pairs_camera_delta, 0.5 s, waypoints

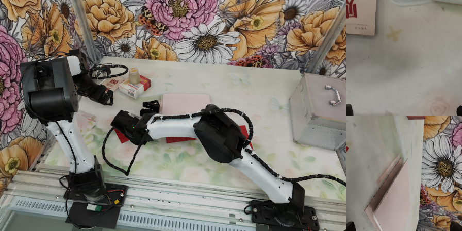R -72 -11 878, 26 -47 84, 9 -86 -50, 95. L -306 -70 915, 15 38 91, 90 34 -28, 94. Camera 723, 0 -66 -76

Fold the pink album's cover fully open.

R: position x=+3 y=-2 z=+6 rotation rx=+1.3 ry=+0.2 rz=+1.1 grip=+1 | L: position x=+0 y=+1 z=+0 rotation rx=-0.1 ry=+0.1 rz=-0.3 grip=+1
